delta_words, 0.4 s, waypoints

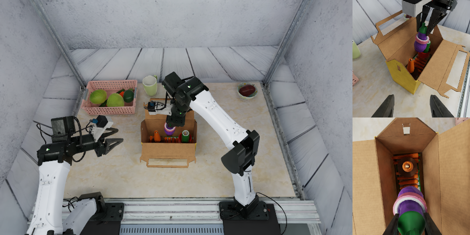R -35 703 442, -34 94 6, 10 -3 99, 30. L -233 667 362, 76 45 47, 54 -2 -84, 46. Camera 950, -1 83 55, 100 2 0

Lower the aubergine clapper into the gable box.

R left 2 down 19 away 2 tipnear 1 tipright 2 close 30 L down 2 tipaway 0 close 1
